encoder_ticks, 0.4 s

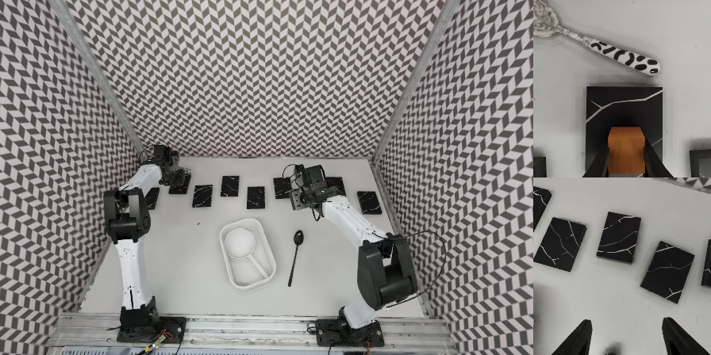R joints 18 93 70 -28 0 0, 416 -172 144, 58 18 -80, 31 -95 1, 63. L joints 6 136 112 -37 2 4, 571 355 35, 47 1 -88, 2 -100 0, 29. Camera -104 -59 890, 63 2 -78, 2 -100 -1
2253,3112,2843,1726,2053,2044,63,2112,3591,3318,1623,2071,2089,29

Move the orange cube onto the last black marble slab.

2253,3112,2843,1726,2053,2044,64,2145,3529,3289,1590,2064,2074,0
